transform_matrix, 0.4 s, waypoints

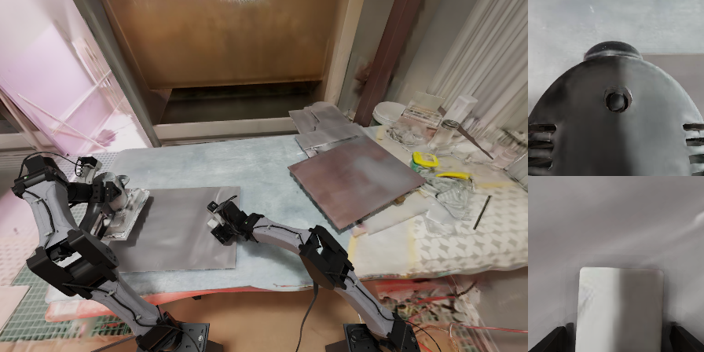R 366 212 42, 41 57 -71, 82 -58 1, 78. L 393 591 232, 58 -2 -82, 2 -100 5, 83. Camera -54 19 825, 66 2 -75, 1 -100 -2
right matrix: 0.407 0.815 0.411 0.366 0.581 -0.579 0.572 0.212 0.705 0.006 -0.710 0.042; gripper: 0.078
left matrix: 0.816 0.023 0.577 0.393 0.045 -0.999 -0.024 0.591 0.576 0.046 -0.816 0.232; gripper: 0.083

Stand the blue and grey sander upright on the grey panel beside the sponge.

right matrix: 0.426 0.815 0.393 0.358 0.592 -0.580 0.560 0.204 0.684 -0.006 -0.729 0.035; gripper: 0.079
left matrix: 0.772 0.013 0.635 0.436 0.014 -1.000 0.003 0.524 0.635 0.007 -0.772 0.286; gripper: 0.042
